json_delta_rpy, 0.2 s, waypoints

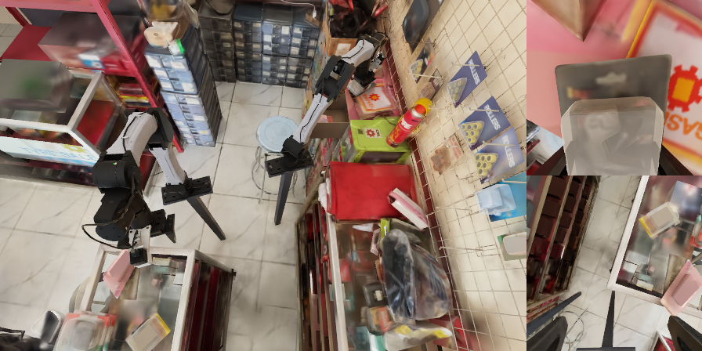R 271 -276 594, 46 -1 -89, -2 -100 0, 92. L -266 658 382, -4 25 -97, 95 30 3, 69. Camera 466 -26 1313, -39 11 -91, 28 96 0

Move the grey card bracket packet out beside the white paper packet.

{"right": {"position": {"x": -0.1, "y": 0.1, "z": 0.1}}, "left": {"position": {"x": -1.9, "y": 5.4, "z": -25.1}, "rotation": {"roll": -1.5, "pitch": 1.3, "yaw": 1.4}, "grip": 0.69}}
